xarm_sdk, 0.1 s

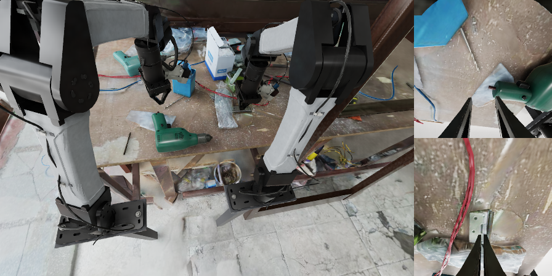R 318 -251 24, -4 1 -100, -100 0 4, 6. L 346 53 79, 0 -1 -100, -95 -31 0, 41. Camera -95 15 525, 50 -18 -85, -19 -98 9
right.set_servo_cartesian([318.5, -251.4, 23.9, 177.7, 0.6, -90.3])
right.set_gripper_position(54)
left.set_servo_cartesian([345.6, 53.3, 79.0, 180.0, -0.9, -71.9])
left.set_gripper_position(377)

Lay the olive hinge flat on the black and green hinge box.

right.set_servo_cartesian([315.7, -252.8, 23.8, 178.6, 0.0, -91.9])
right.set_gripper_position(43)
left.set_servo_cartesian([359.8, 37.3, 75.5, 180.2, -0.4, -81.4])
left.set_gripper_position(384)
